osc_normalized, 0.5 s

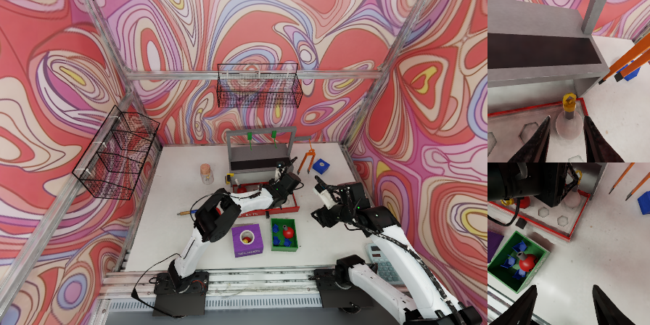R 206 -231 175, 49 27 -83, 49 -87 1, 64. L 400 -119 106, 80 -24 -55, -15 -97 19, 40. Camera -140 69 891, 64 -1 -77, -2 -100 -1

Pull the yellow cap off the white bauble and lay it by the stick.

[0.000, 0.000, 0.000, 0.000, 0.000, 0.000, -0.35, 0.089, -0.049, -0.081, -0.001, 0.001, -0.001, 0.17]
